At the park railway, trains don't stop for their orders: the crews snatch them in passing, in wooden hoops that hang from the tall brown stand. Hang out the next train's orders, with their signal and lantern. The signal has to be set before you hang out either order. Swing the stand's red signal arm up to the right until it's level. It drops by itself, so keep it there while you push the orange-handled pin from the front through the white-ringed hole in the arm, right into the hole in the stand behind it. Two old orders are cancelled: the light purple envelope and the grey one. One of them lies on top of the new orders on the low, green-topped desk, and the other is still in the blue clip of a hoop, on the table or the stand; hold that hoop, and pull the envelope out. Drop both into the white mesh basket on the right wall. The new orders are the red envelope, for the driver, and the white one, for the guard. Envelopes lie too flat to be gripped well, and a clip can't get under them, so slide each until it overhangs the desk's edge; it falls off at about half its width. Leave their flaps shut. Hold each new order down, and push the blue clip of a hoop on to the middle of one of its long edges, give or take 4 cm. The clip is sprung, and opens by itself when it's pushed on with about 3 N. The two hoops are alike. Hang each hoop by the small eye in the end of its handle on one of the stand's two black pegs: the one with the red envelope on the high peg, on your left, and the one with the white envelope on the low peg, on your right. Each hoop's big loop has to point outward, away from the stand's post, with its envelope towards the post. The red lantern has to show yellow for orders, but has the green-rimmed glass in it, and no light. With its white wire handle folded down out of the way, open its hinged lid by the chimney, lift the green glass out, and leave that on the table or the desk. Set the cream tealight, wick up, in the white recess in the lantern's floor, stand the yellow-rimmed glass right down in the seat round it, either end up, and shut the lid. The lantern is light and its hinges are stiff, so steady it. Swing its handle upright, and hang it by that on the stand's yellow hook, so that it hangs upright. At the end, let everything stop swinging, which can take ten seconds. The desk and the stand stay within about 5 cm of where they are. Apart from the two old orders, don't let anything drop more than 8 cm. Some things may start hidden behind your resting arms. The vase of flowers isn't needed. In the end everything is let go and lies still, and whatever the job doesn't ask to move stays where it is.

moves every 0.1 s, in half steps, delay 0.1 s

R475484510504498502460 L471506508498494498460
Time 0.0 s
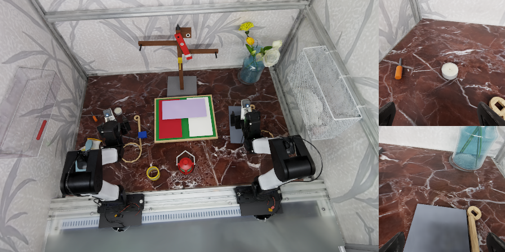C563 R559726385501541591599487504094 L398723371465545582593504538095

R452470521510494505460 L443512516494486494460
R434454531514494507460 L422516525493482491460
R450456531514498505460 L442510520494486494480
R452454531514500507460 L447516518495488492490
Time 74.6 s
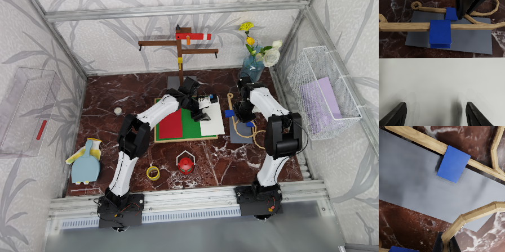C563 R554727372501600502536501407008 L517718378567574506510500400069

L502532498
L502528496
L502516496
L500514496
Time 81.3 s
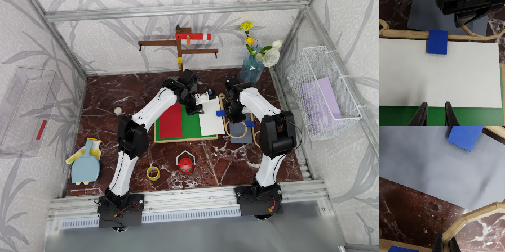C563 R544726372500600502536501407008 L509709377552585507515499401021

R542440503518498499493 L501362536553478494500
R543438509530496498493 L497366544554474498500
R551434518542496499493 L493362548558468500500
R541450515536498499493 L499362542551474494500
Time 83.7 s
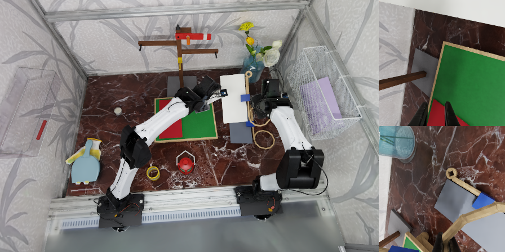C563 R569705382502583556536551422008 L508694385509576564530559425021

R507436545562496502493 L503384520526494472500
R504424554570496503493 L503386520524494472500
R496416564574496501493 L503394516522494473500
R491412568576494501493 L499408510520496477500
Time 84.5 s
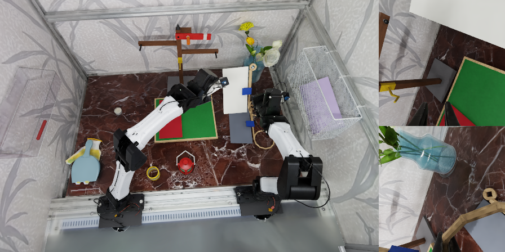C563 R569700392502550586537580453008 L509677387518565574541563434021

R431412569574498505493 L500524502496500506500
R426420559568502507493 L500524502496500504500
R445422542556504508493 L500524502496500504500
R446428530550504507493 L500524502496500504500
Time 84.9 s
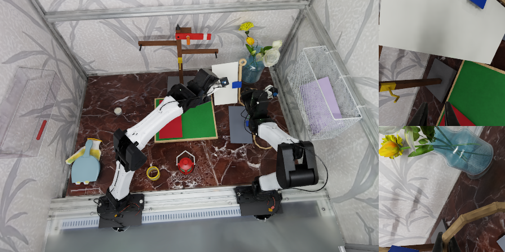C563 R557697402498529596540588474008 L509677387518565574541563434021

R442438524541506509493 L500522502496500504500
R432452523535504508493 L500520502
R422462523531504510493 L498512500
R426456525531504510493 L498504498
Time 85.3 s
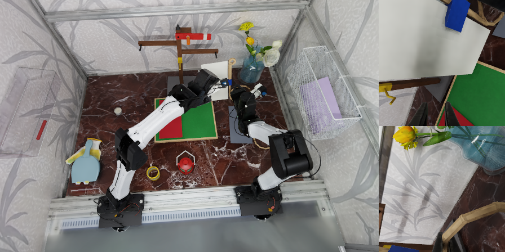C563 R546697405498519598541590483008 L509679387517566573540563433021

R426444527533506512493
R424446527533506512493
R428452527531506512493
R446458524527506512493
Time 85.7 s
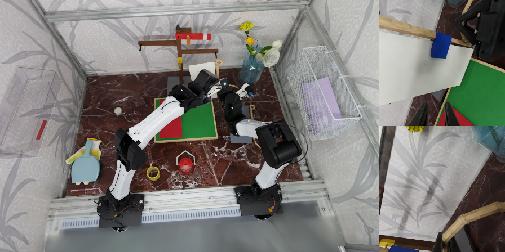C563 R533699409498514599542590488008 L509680387516567573540563433021

R476470526523504512493
R500474526521504512493
R506474524521502512493
R504478522517500509493
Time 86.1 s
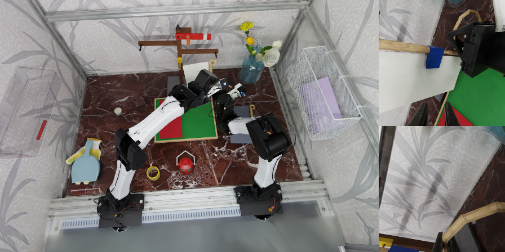C563 R528702412500510600541591491008 L509680387516567573540563433021

R503480520517500509493
R501480518515498509493
R499480514514498507493
R501484512512498507493
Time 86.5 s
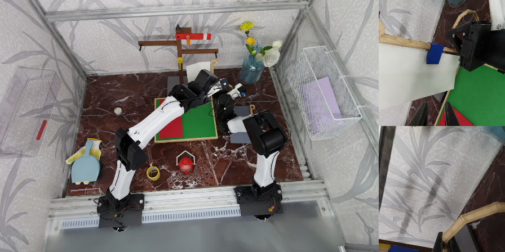C563 R529703414501507600539592493008 L509680387516567573540563433021

R501488514512498505493
R503492514510498505493
R503494514510496505493
R499490510508496505493
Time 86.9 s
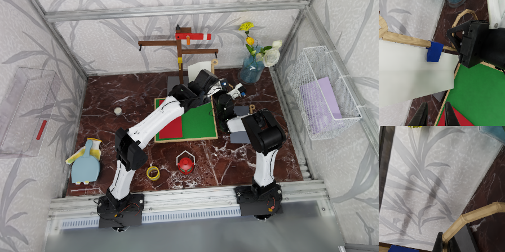C563 R530705416501506600538592494008 L509680387516567572540563433021

R497486508508496505493
R496484506508496503493
R494484506508496503493
R494484506508496503493
R494484504508496503493
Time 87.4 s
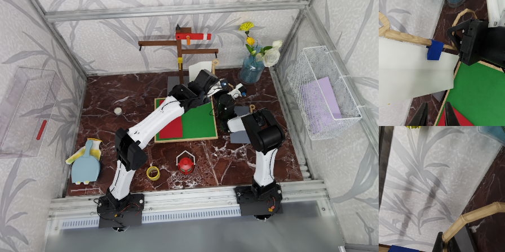C563 R530705416501506600538592495008 L509680387516567572540563433021

R496484504508498503493
R498484502506498502493
R498484502506498502493
R498486502
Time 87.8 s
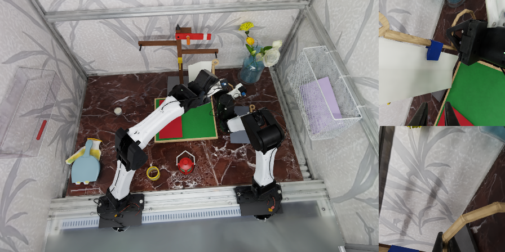C563 R530705417500504600538593496008 L509680387516567572540563433021

R500486502
R500490500
R500494500
hold
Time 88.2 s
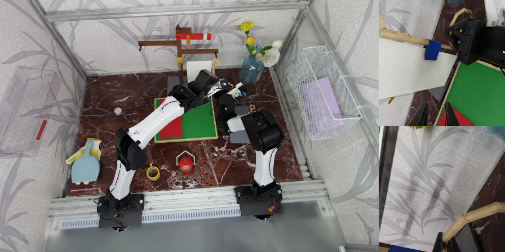C563 R530704417500503600537593498008 L509680387516567572540563433021

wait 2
R506500504
R511504511
R513504515
R511508519
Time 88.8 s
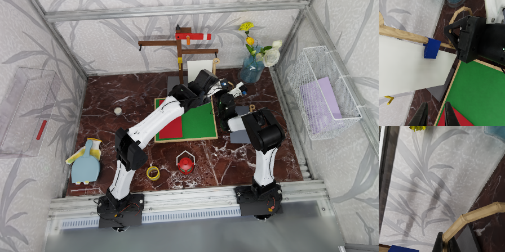C563 R531703418500502600537593498008 L509680387516567572540563433021

R503512512
R499512510
R497512510
R497510514
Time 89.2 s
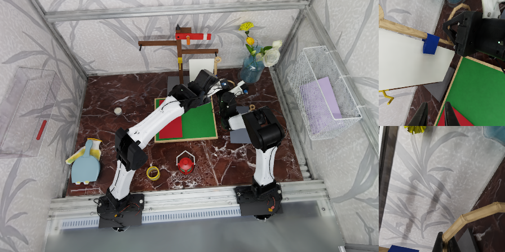C563 R532703420500502600536593498008 L509680387516567572540563433021

R499512514
R499512514
R497512514
R497514510
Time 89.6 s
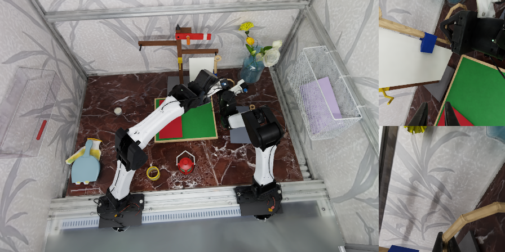C563 R532703422500501600536593499008 L509680387516567572540563433021

R498516504
R498518500
R500518500
R500518500
R500518500
R500516500
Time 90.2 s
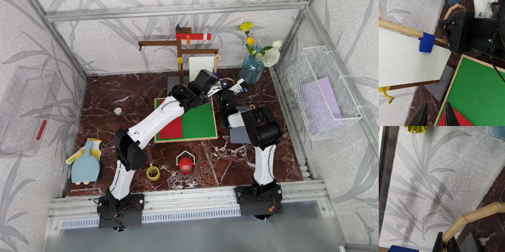C563 R532703423500500600536593500008 L509680387516567572540563433021

R500512500
R500510500
R500508500
R500506500
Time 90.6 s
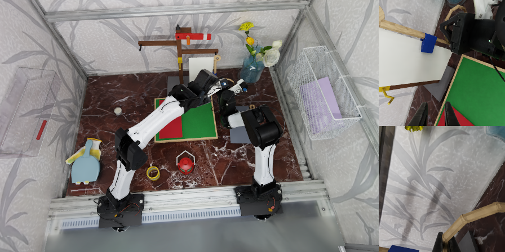C563 R532704423500502600536593499008 L509680387516567572540563433021

hold
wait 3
R500500502
R498502506
R497502508
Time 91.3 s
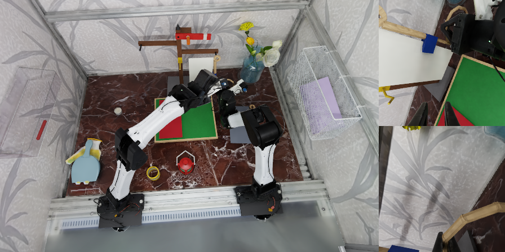C563 R532705423500503600537593498008 L509680387516567572540563433021

R495502512
R497498514
R497494516
R499496516
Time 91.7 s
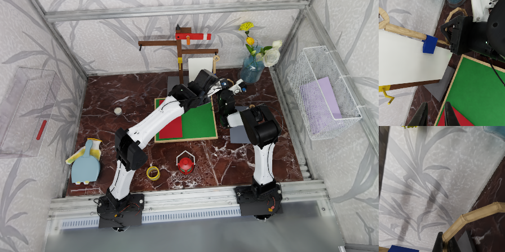C563 R532706424500503600537593497008 L509680387516567572540563433021

R499496516
R499496512
R497496508
R498496504
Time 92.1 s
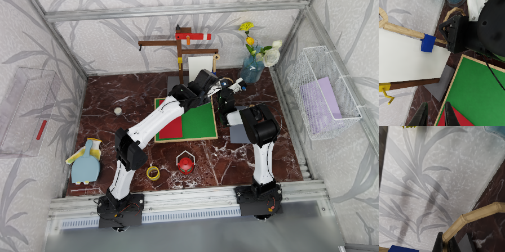C563 R532707426500503600537593497008 L509680387516567572540563433021

R498496502
R498496502
R498496502
R498494502
R500496502
hold
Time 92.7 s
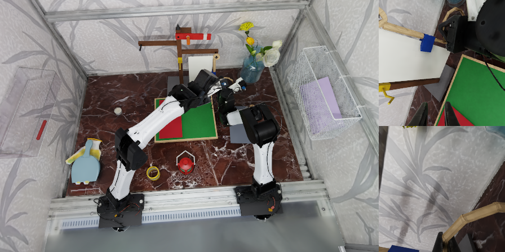C563 R532706427500503600537593498008 L509680387516567572540563433021

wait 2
R499500508
R499502516
R499508520
R501514520
